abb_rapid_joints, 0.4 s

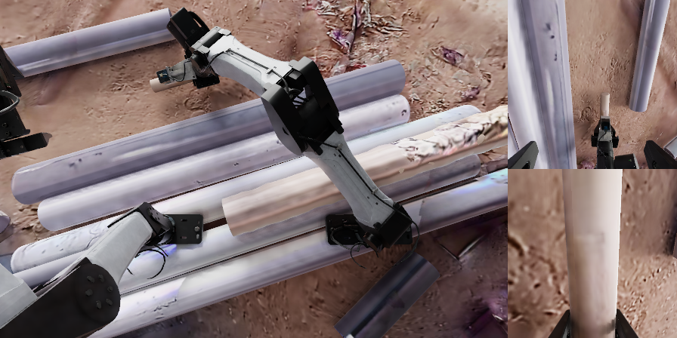R joints 44 157 131 -37 -1 -66, 445 188 47, 32 34 -88, 87 26 42, 37. L joints 32 70 86 -84 1 -76, 205 376 348, 32 19 -93, 89 27 36, 95. Camera 44 19 707, 17 1 -99, 0 -100 -1
T_ROB_R: MoveAbsJ [43.9,157.0,131.4,-36.7,-1.0,-65.7], vmax, fine, tool0;
T_ROB_R: g_MoveTo 37.1;
T_ROB_L: MoveAbsJ [32.1,70.1,85.6,-83.8,0.8,-76.1], vmax, fine, tool0;
T_ROB_L: g_MoveTo 94.6;

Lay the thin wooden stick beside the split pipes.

T_ROB_R: MoveAbsJ [43.7,160.2,131.3,-34.1,-1.1,-65.8], vmax, fine, tool0;
T_ROB_R: g_MoveTo 20.6;
